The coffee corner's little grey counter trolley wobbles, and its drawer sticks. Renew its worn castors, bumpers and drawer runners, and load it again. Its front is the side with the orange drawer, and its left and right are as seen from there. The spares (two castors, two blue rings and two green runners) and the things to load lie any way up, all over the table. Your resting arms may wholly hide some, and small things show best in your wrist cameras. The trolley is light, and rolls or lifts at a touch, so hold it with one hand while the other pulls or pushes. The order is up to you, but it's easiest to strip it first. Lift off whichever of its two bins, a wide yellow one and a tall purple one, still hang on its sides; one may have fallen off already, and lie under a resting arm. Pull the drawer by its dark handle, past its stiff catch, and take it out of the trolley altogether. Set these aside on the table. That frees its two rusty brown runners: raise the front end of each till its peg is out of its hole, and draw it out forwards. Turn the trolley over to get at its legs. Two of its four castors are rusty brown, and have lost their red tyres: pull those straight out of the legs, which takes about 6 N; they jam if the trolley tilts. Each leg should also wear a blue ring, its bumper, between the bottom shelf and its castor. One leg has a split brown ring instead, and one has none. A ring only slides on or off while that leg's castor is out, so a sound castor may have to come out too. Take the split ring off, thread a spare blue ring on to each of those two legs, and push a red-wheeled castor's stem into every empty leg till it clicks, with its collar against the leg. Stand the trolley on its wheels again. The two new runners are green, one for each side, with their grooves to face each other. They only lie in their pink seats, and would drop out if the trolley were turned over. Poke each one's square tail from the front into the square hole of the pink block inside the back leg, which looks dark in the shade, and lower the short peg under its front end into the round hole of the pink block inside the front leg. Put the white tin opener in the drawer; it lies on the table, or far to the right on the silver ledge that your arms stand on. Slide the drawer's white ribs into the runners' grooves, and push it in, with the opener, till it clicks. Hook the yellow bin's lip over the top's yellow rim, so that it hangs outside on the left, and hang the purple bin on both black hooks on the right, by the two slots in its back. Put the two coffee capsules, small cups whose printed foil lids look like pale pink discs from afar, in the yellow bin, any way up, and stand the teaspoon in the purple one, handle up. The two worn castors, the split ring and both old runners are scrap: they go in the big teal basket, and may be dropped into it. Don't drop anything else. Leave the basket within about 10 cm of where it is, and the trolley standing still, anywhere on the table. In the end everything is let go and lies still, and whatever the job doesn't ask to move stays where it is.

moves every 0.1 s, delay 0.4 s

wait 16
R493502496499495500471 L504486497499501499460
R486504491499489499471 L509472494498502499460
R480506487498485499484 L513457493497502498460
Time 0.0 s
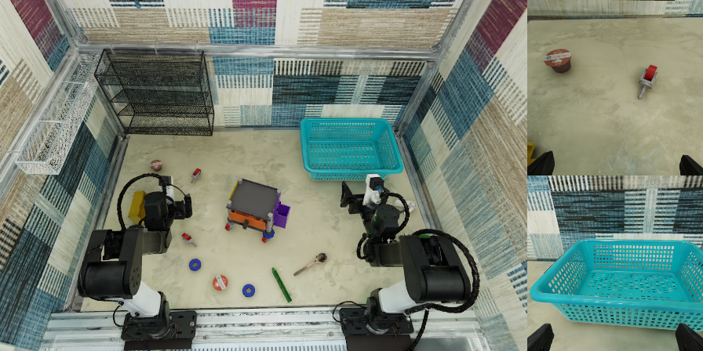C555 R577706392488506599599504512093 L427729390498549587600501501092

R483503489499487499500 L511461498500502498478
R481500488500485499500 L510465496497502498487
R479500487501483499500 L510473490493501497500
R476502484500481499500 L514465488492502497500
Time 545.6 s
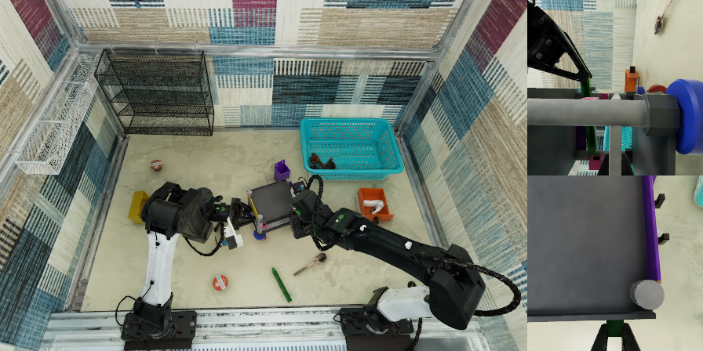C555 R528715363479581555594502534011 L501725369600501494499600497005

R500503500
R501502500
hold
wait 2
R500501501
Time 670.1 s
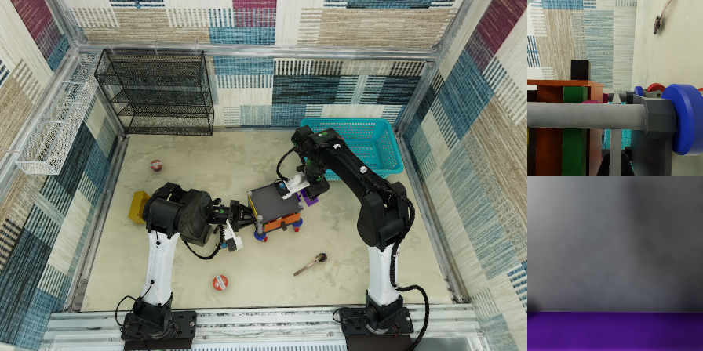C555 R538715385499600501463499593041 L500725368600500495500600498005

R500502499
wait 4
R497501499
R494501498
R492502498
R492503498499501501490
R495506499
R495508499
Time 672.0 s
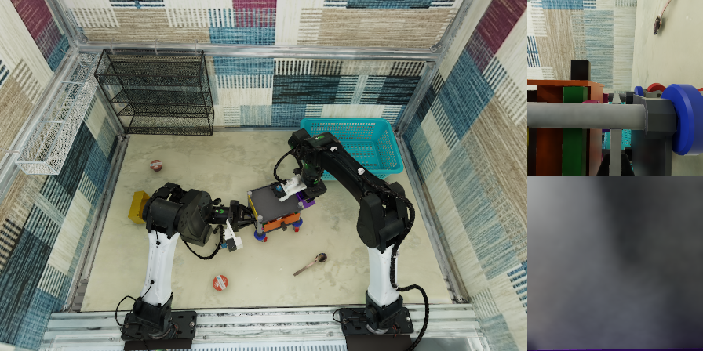C555 R536718384496600500464499593041 L500725368600500495500600498005

R492506500495499515490
R492506500495499515490
R494505500496498511490
R495505501498498508490
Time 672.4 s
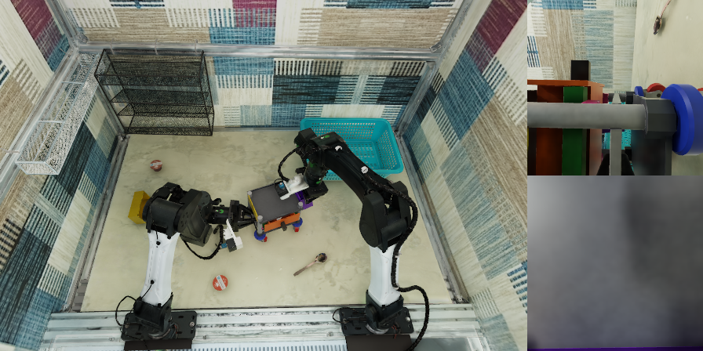C555 R535719384484599495465499594041 L500725368600500495500600498005

R497504501499499505490
R497504501499499504490
R498504501499499503490
R499504501499499503490
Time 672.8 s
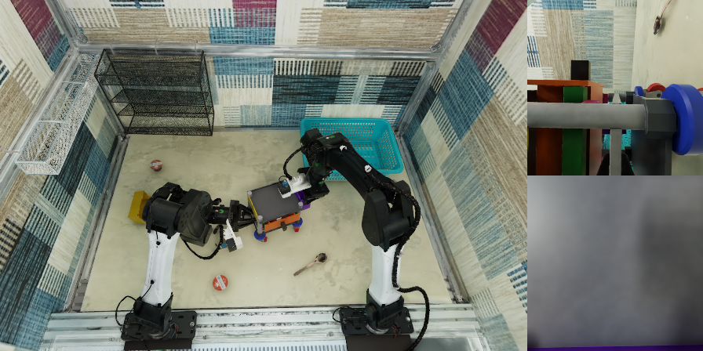C555 R534720383475596492465499594041 L500725368600500495500600498005

R499504500
R499503500
R500503501
R501503501
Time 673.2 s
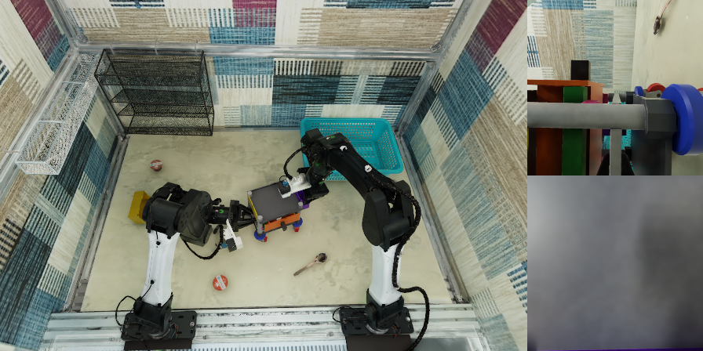C555 R533720383473596491464498593041 L500725368600500495500600498005

R501503501
R500503501
R501503500
R501503500
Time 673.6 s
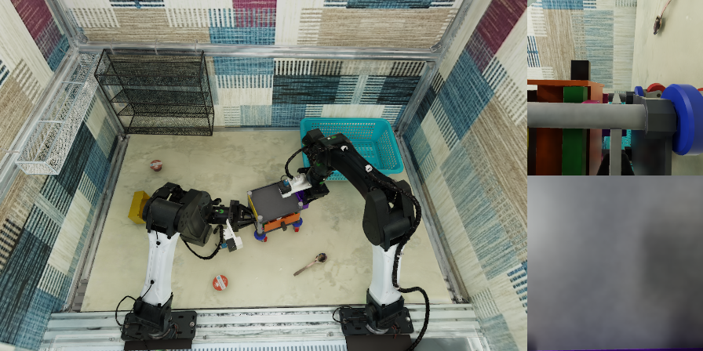C555 R533720383471595491464498593041 L500725368600500495500600498005

R501502501
R501502500
R500502500
R501502500
R501502500499500499514
R501502500499500499513
R501502500499500499510
R501497500
R500493500
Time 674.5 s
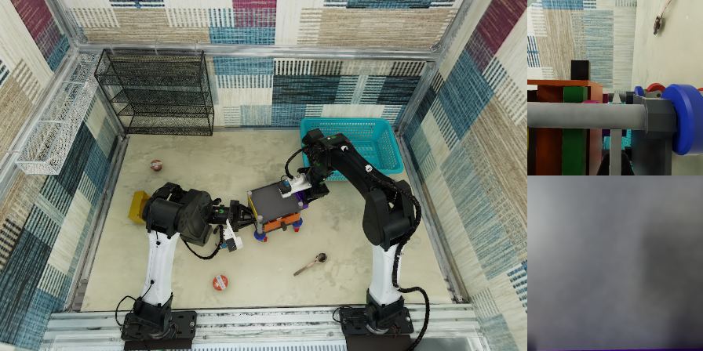C555 R533720384471595491464498593044 L500725368600500495500600498005

R500494500
R503483500
R507473501
R512464501502501498492
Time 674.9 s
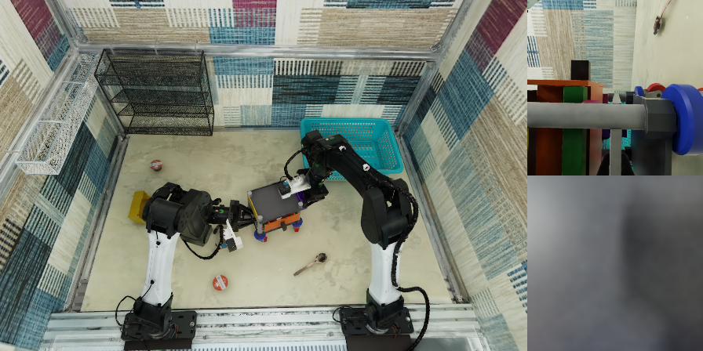C555 R533722384472595489464500593053 L500725368600500495500600498005

R517461498503501495492
R523463489504501488484
R527462482506502482484
R530461477508502478484
R536459474509504475492
